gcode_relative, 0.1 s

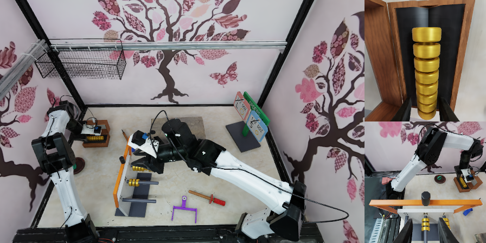R 179 89 342, 6 92 -39, 100 -7 0, 34. L 479 455 47, 15 -9 -99, -99 -1 -15, 36. Camera -124 -51 889, 64 -2 -77, -2 -100 0

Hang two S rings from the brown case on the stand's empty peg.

T1 G91 G1 X0.0 Y0.0 Z0.0 A0.0 B0.0 C0.0 S34.1
T2 G91 G1 X0.0 Y0.0 Z0.0 A0.0 B0.0 C0.0 S35.2
